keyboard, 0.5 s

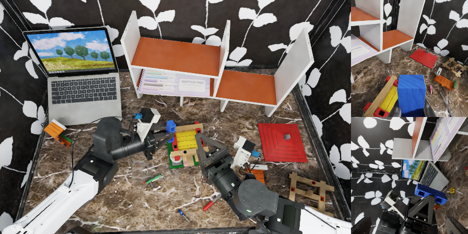R 66 520 207, -52 8 85, 12 99 -2, 91. L -17 584 275, 88 22 42, 47 -23 -85, 23. Camera 818, 0 87 49, 100 -1 0

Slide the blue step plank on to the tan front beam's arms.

R> a10 f5 w13 l2 L> d22 r17 w2 i6 e7 l5 x15
